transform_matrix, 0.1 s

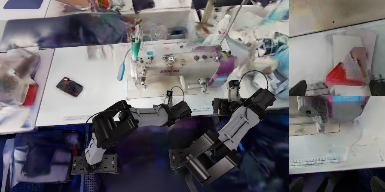R 210 -390 138, 60 -4 -80, -7 -100 -1, 92. L 244 -130 18, 58 -4 -81, -17 -98 -7, 91. Camera -85 -13 828, 46 -2 -89, -7 -100 -2
right matrix: 0.795 -0.071 0.603 0.210 -0.063 -0.997 -0.035 -0.390 0.604 -0.010 -0.797 0.138; gripper: 0.092
left matrix: 0.797 -0.168 0.580 0.244 -0.177 -0.983 -0.042 -0.130 0.578 -0.069 -0.813 0.018; gripper: 0.091

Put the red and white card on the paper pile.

right matrix: 0.794 -0.069 0.604 0.210 -0.061 -0.998 -0.034 -0.389 0.605 -0.010 -0.796 0.138
left matrix: 0.788 -0.158 0.595 0.243 -0.143 -0.987 -0.074 -0.132 0.599 -0.027 -0.800 0.059; gripper: 0.092
